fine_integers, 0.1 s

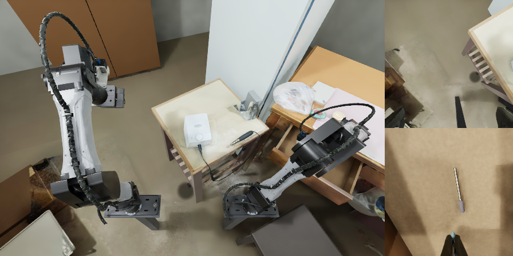R 167 -510 49, 3 2 -100, 64 -77 1, 4. L 274 283 308, 48 3 -88, 2 -100 -3, 93. Camera -171 6 835, 54 -1 -84, 0 -100 1
16749,-51017,4895,-29511,-10629,-517,425,27426,28280,30756,-30130,-146,-7755,9302

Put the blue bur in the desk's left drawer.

16527,-50580,3861,-29221,-10743,-743,19,27421,28256,30762,-30137,-132,-7760,9320
